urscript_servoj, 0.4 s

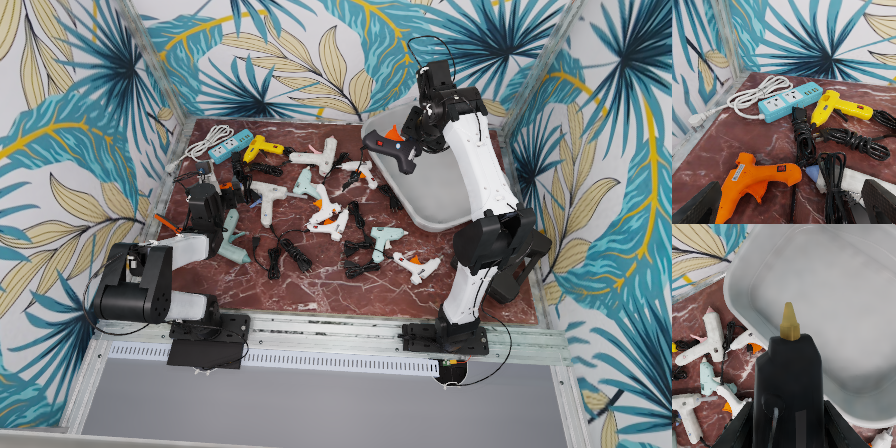R joints 16 106 120 -74 6 38, 427 -202 290, 50 4 -87, -33 -91 -24, 45. L joints -2 76 20 37 -14 -6, 371 330 141, 93 20 -31, 22 -98 2, 92. Camera -188 -31 951, 48 2 -88, 5 -100 0
servoj([0.2815, 1.8434, 2.0974, -1.2907, 0.1064, 0.6588]) # right
rq_move(130) # right
servoj([-0.0338, 1.3216, 0.3553, 0.6482, -0.2379, -0.1001]) # left
rq_move(0) # left

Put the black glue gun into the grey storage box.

servoj([0.0086, 1.7614, 2.0603, -1.4069, 0.1468, 1.0920]) # right
rq_move(255) # right
